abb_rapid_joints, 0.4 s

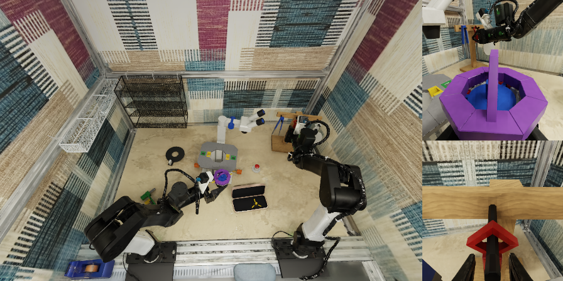R joints -8 101 54 36 4 1, 514 -385 202, 96 -20 -21, -21 -98 0, 35. L joints -41 81 15 66 23 1, 228 16 189, 43 -90 -1, -90 -43 0, 56. Camera -112 56 884, 63 -1 -77, -3 -100 -1
T_ROB_R: MoveAbsJ [-7.7,100.6,54.4,35.5,4.1,1.0], vmax, fine, tool0;
T_ROB_R: g_MoveTo 35.2;
T_ROB_L: MoveAbsJ [-41.5,81.1,14.9,66.1,23.1,0.6], vmax, fine, tool0;
T_ROB_L: g_MoveTo 56.0;

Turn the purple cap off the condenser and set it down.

T_ROB_R: MoveAbsJ [-7.2,89.5,44.9,33.3,2.5,0.0], vmax, fine, tool0;
T_ROB_R: g_MoveTo 36.3;
T_ROB_L: g_MoveTo 49.5;
